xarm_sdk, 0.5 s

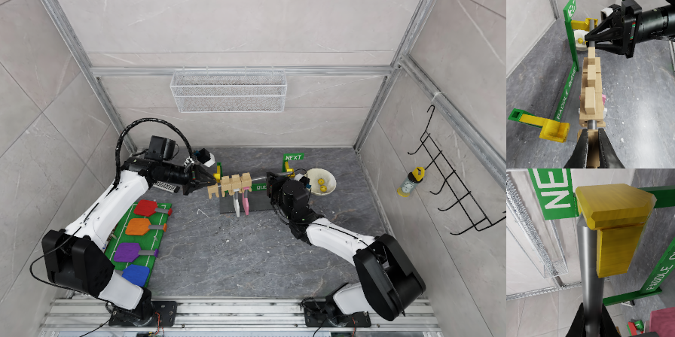R 393 -99 221, 91 37 -18, -20 0 -98, 12. L 339 94 266, 21 -81 -55, -97 -25 0, 10. Camera -128 -44 890, 64 0 -77, 0 -100 0
right.set_servo_cartesian([392.5, -99.4, 220.8, -100.6, 4.1, -68.5])
right.set_gripper_position(111)
left.set_servo_cartesian([339.2, 93.7, 265.6, -179.9, -56.7, -75.7])
left.set_gripper_position(87)

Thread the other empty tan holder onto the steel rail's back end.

right.set_gripper_position(0)
left.set_servo_cartesian([344.3, 76.5, 266.5, -179.8, -56.9, -76.0])
left.set_gripper_position(0)
